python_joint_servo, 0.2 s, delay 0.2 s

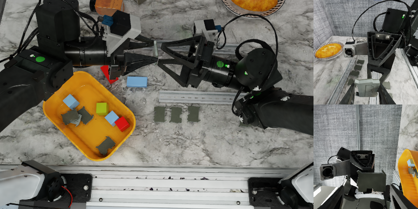R joints 32 93 31 73 -43 100, 272 7 221, 24 96 13, -1 13 -99, 68. L joints -22 78 50 -1 55 26, 279 39 228, 14 -95 -28, -99 -14 -2, 35. Camera 7 -6 712, 30 6 -95, 2 -100 -5
right.servo_j([0.567, 1.626, 0.538, 1.280, -0.743, 1.744])
right.gripper.move(0.068)
left.servo_j([-0.388, 1.368, 0.881, -0.019, 0.966, 0.450])
left.gripper.move(0.035)

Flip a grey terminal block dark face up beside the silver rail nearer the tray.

right.servo_j([0.593, 1.656, 0.571, 1.255, -0.708, 1.723])
right.gripper.move(0.069)
left.gripper.move(0.023)
